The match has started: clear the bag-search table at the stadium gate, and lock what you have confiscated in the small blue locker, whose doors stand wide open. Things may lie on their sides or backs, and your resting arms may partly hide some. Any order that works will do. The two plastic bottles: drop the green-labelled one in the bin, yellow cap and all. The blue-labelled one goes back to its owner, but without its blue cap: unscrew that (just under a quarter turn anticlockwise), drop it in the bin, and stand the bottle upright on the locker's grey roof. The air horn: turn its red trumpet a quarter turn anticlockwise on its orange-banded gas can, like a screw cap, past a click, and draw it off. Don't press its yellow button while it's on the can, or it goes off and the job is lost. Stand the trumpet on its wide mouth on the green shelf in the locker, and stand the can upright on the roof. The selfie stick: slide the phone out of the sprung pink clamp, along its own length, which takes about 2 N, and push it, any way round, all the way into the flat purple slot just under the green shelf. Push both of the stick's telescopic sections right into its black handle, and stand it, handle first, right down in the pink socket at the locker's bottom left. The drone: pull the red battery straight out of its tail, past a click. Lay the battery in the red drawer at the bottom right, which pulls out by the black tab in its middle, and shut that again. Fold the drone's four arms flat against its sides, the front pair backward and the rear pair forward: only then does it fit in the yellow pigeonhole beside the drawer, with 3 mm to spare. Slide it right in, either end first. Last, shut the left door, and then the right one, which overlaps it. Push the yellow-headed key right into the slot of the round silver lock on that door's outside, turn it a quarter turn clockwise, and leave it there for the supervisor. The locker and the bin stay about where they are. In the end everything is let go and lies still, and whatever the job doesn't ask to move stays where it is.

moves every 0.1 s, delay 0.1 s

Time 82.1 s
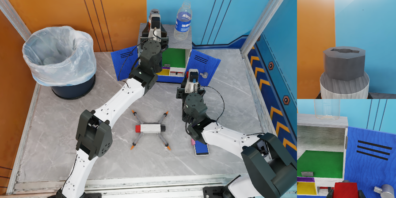C562 R541663360510504599599495490026 L505630401501485599600498499044

R504494500505506505490 L500510507
R503495500505506505490 L500514507
R503496500504505504490 L500519508
R502497500504504504490 L501524509
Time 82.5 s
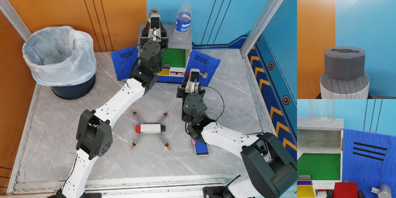C562 R542663360513502599599497487026 L504629401501482598600497499044

R502496500503503503490 L501526509498501503490
R502496500502502502490 L502526509498501504490
R501498500 L502525509497501504490
L501522508497501504490
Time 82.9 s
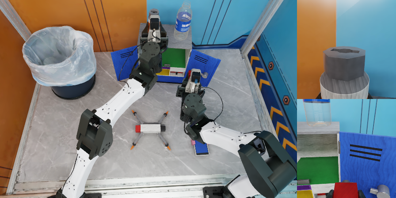C562 R542662360517500599599501483026 L504630401500481598600496499044

L501521507497501504490
R499502500 L501520507497501504490
R499502500 L501519507498501503490
L501514505498501503490
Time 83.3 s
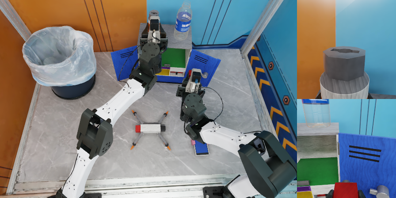C562 R543661360517499599599501483026 L504633402501482598600497498044

L501508502
hold
L501495498
L500495498
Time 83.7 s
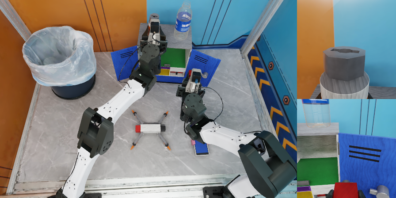C562 R543661360517499599599501483026 L504637403502484599600499497044

L500495498
L500495498
L500495498
L499495499
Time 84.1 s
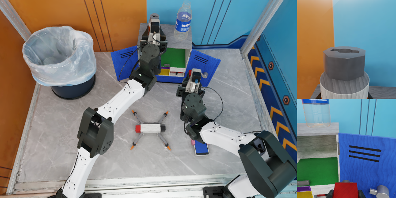C562 R543662360517499599599501483026 L504637403502484599600499497044

L499495499
L499495499
L499495499
L499495499
L499495499
L499495499
L499495499
L498496499
L499495499
L499496499
L499499499
L498502500
L499502499
L499505499
L499508499
L499508499
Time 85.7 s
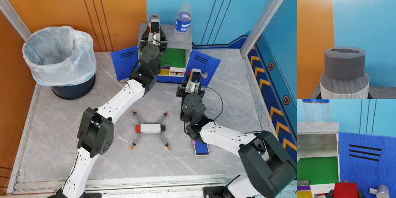C562 R543662360517500599599501483026 L504637403502484599600499497044

L499508499
L499510500
L499510500
L500513500
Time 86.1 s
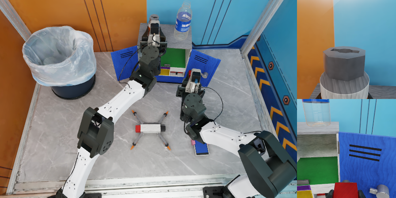C562 R543662360517500599599501483026 L504638403502483599600498497044

L500516500
L500516500
L500516501
L501516501497500501490
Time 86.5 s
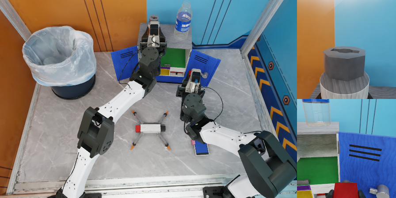C562 R543662360517500599599501483026 L504638403502481598600497497044

L501516501497500502490
L501516501497500502490
L501516501497499502490
L501516501497499502490
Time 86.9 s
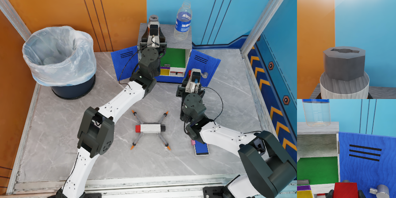C562 R542662360517500599599501483026 L504638403502480598600497497044

L500500500500500500490
L500500500
hold
hold
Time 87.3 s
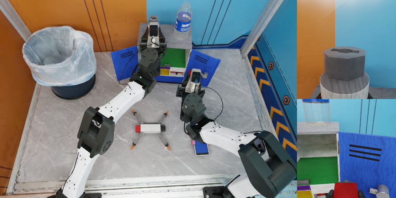C562 R542662360517500599599501483026 L504638403502479598600496497044

L501501500500500500527
L500501500500500500527
L500500500500500500519
hold
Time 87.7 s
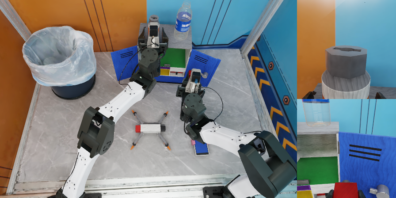C562 R542662360517500599599501483026 L504638403502480598600496497069

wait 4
L501487491
L501475482
L500467476
L500463464
L499466456
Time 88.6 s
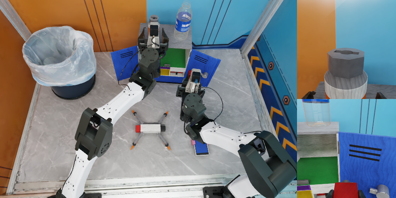C562 R542662360517500599599501483026 L504635399502482598600497498070

L497475453
L495480454502500502500
L492483454503500505500
L491484459503500507500
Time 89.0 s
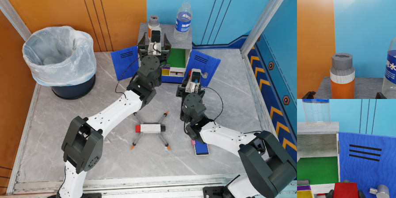C562 R542662360517500599599501483026 L505630385504484599600501496070

L489484458504500510515
L488486457504501514515
L490490465503501513508
L488491466503502514500
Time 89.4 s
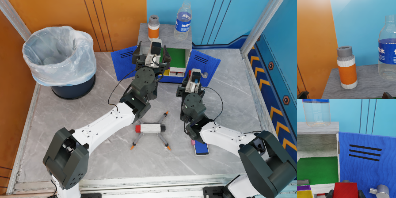C562 R542662360517500599599501483026 L502630371508486599599514494085

L486495465503502515500
L487500469502501514500
L488500468502502515500
L487502467502503516500
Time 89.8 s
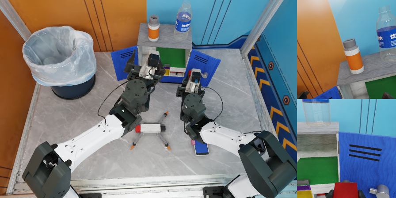C562 R542662360517500599599501483026 L497630361511488599595529493085

L488505471501502515500
L487505470500503516500
L487508469500504518500
L489512472499503517500
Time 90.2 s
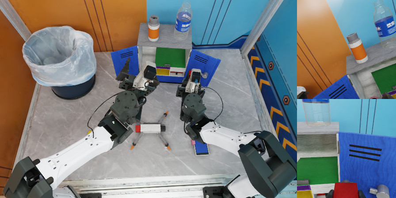C562 R542662360517500599599501483026 L491631351513490599590543492085

R488498507501504500490 L489512472499503518500
R475496515501508500490 L490513472499503518500
R470493518501510500490 L489515473498503518500
R480488526502511501490 L487515472498503518500
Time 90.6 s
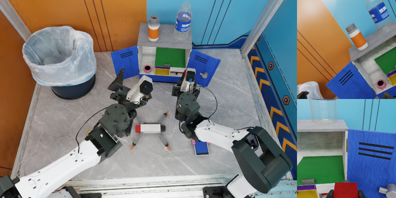C562 R536663363518500598598500482026 L486633341517494598581558489085

R496489528501513500490 L487514473498502518500
R503493531501513500490 L488516474498502518500
R506498521499510499490 L494514483498502513500
R509500511498508498490 L495514487498501512500
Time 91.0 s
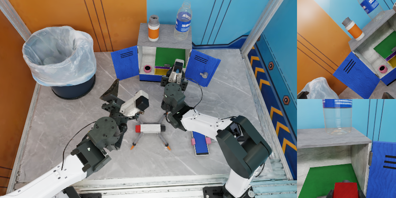C562 R529660371525498597597503475026 L481635331521498598571569486085

R509499504499505499490 L496514489498500511500
R508497503500504499490 L495514488498500510500
R507496503500504500490 L495511490498500509500
R507496503500504500490 L495509492498500507500
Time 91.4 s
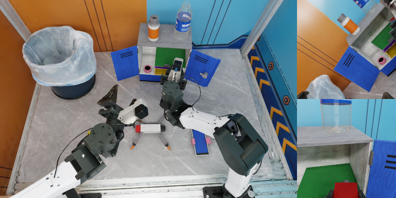C562 R529661372527498596596501473026 L479637327522502597563576484085

R506497503500503500490 L496509493498500506500
R504499502 L497511493498500506500
R502501501 L497511493499500506500
L498510494499500506500
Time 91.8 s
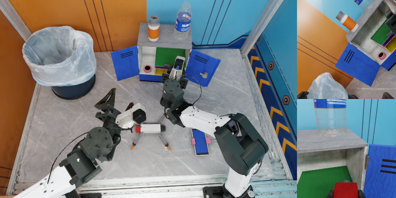C562 R531660373530498595595502470026 L478638324523504597559579483085

L499508496499499504500
L501505499
L501505500
L501505501
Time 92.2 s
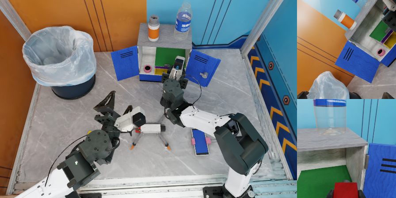C562 R531660373530498595595501470026 L477639323523505597556581483085

L502504501
L502504501
L502504501
L502504501
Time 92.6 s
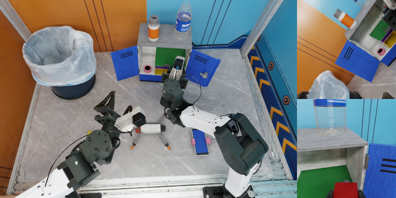C562 R531660373530498595595501470026 L477640323522505597556581483085

L502503501
L502502501
hold
hold
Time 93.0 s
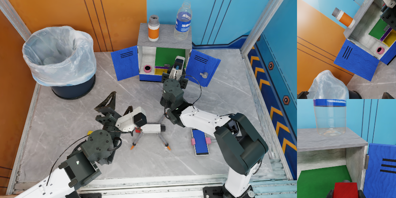C562 R531660373530498595595501470026 L477641323522506597555581483085

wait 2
R500500503
R500500507
R500500510501499499490
R502500511
R502501510501499499490
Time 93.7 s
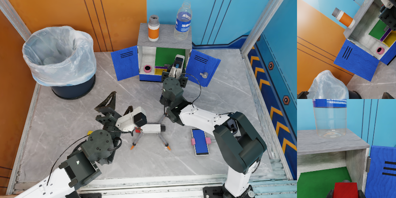C562 R531660375531498595595501469026 L477641323522506597556581483085

R501498509
R500496507
R500496507503499501490
R500496508503499501490
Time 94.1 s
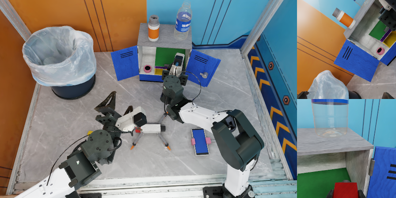C562 R532661378531498595595500469026 L477640323522506597556581483085

R501497507503499501490
R500497504
R500495501503499501490
R499494500503499501490
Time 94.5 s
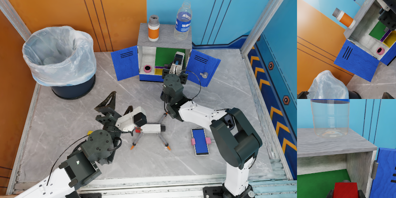C562 R532661379531498595595499469026 L477640323522506597556581483085

R499495500503499501490
R499496500
R499497500
hold
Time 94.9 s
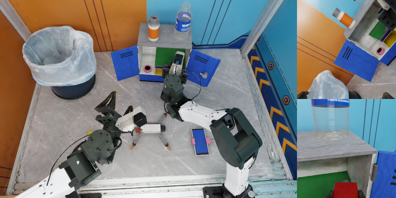C562 R532660379531496595595500469026 L477640323522506597556581483085

hold
hold
R501502500
R501502500
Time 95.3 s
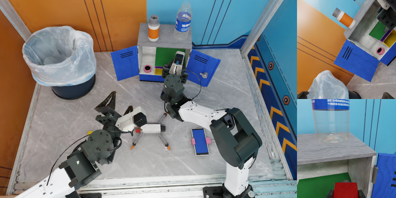C562 R532659379530495595595501470026 L477640323522506597556581483085

R501502500
R501502500
R501502500
hold
hold
R500502500
hold
R500502500
hold
R500501501
R501501502
R501501502
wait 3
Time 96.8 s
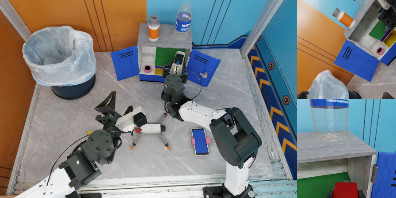C562 R532660380530495595595501470026 L477640323522506597556581483085

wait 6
R499498500
R499498500
hold
hold
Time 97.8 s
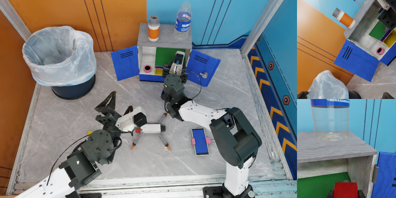C562 R532660380530495595595501470026 L477640323522506597556581483085

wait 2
R500499503
R500499506
R501500507
R502502508
R503503509
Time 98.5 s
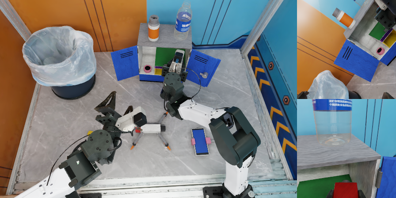C562 R532659381530495595595502470026 L477640323522506597556581483085

R503503509
R503502509
R503502509
R502502509
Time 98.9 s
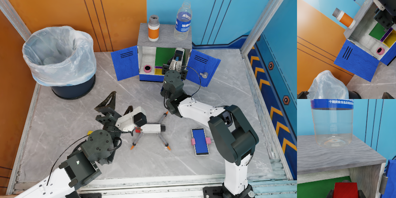C562 R532659384530495595595501470026 L477640323522506597556581483085

R503502509
R502503509
R503502508
R503502509
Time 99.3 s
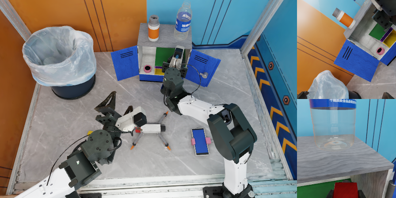C562 R532659387530495595595501470026 L477640323522506597556581483085

R503502509
R503502509
R502503509
R502504509
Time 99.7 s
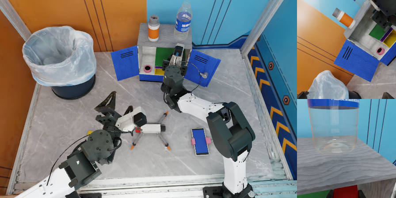C562 R532659389530495595595501470026 L477640323522506597556581483085

R502504509
R503504509
R504504509
R503503508
